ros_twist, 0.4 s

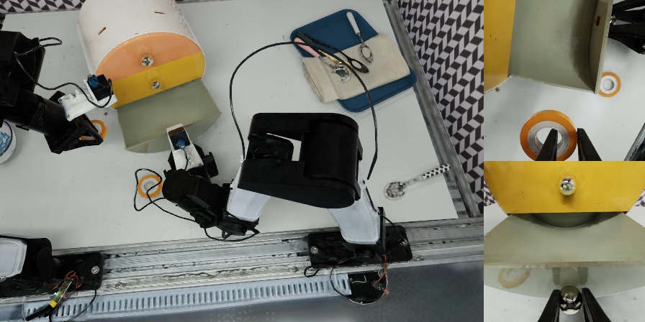R 240 41 61, 91 31 -26, 32 -95 1, 24. L 241 201 129, 14 -36 -92, -88 -47 5, 18. Camera -109 -67 713, 42 -3 -91, -9 -100 -1

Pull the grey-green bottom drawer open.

right_twist: {linear: {x: -0.001, y: 0.000, z: 0.000}, angular: {x: 0.00, y: 0.00, z: 0.00}}
right_gripper: {position: 0.021}
left_twist: {linear: {x: 0.000, y: -0.001, z: -0.001}, angular: {x: 0.00, y: -0.01, z: 0.00}}
left_gripper: {position: 0.016}
